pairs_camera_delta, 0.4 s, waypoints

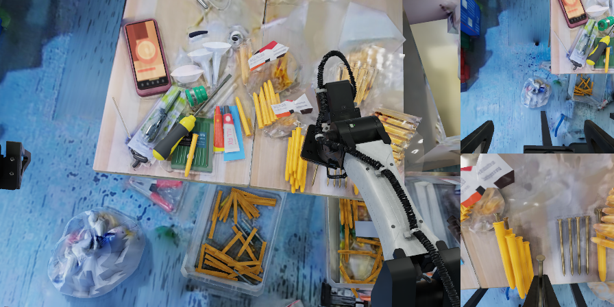R 187 -3 944, -1 9 100, 96 27 -1, 4. L -364 2 713, 5 -15 99, 99 11 -3, 94. Camera 975, 0 -31 -95

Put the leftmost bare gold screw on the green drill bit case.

R: position x=-182 y=-21 z=+14 rotation rx=+2.0 ry=-14.7 rz=-3.0 grip=-4 | L: position x=+0 y=+0 z=+0
